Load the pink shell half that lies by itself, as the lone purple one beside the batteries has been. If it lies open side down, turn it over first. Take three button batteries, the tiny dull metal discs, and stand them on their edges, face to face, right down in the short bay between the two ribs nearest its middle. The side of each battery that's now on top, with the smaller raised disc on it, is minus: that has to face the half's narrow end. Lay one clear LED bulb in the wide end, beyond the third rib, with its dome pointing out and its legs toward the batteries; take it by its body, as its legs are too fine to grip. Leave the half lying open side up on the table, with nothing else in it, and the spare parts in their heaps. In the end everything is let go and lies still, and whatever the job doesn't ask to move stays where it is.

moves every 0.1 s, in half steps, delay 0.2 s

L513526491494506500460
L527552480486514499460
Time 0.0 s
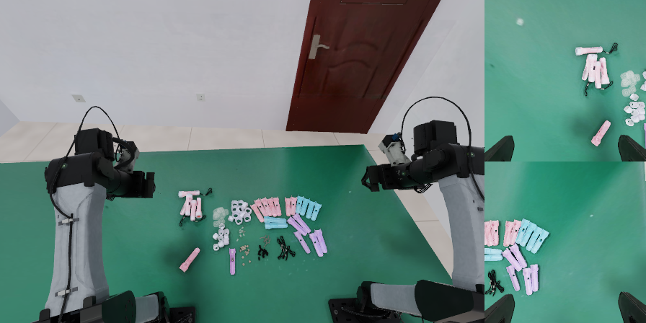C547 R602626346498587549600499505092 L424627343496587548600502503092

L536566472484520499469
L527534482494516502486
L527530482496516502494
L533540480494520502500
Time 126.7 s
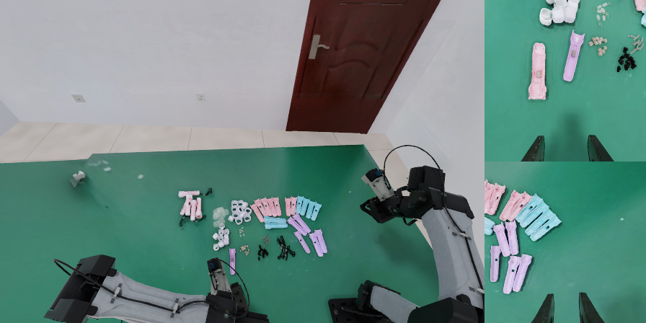C547 R602653342479583552593500538024 L490678289505583555594477526039

hold
hold
hold
hold
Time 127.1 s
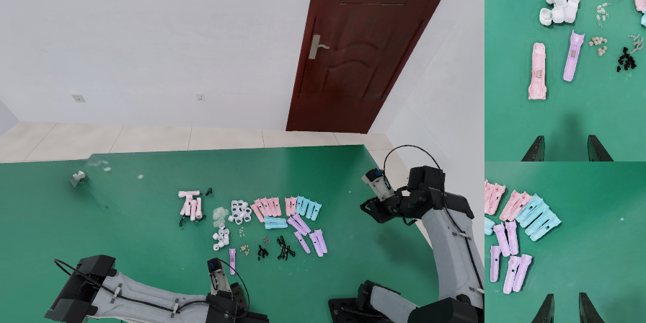C547 R602653342479583552593500538024 L490678289505583555594477526039

done
